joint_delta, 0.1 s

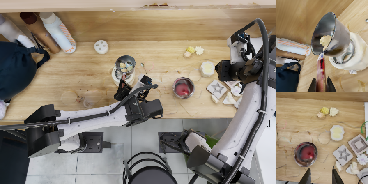R joints -31 70 82 -73 -19 -30, 257 -338 274, 58 4 -81, 7 -100 0, 29. L joints -71 93 63 -59 -69 -30, 240 31 178, 89 29 -36, -12 -61 -79, 13. Camera -22 -38 796, 34 1 -94, 0 -100 -1

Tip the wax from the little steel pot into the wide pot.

R500500500500500500501 L501444496623537693487
